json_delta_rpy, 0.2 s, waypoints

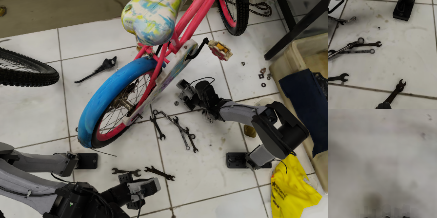R 313 -100 14, 43 57 -70, 79 -61 0, 32. L -47 38 244, 27 -73 -63, -94 -33 -1, 0. Camera 51 1 874, 21 -1 -98, 0 -100 1

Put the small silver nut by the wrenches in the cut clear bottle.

{"right": {"position": {"x": 2.7, "y": 1.1, "z": -8.4}, "rotation": {"roll": -0.9, "pitch": 0.0, "yaw": -0.6}, "grip": 0.36}}
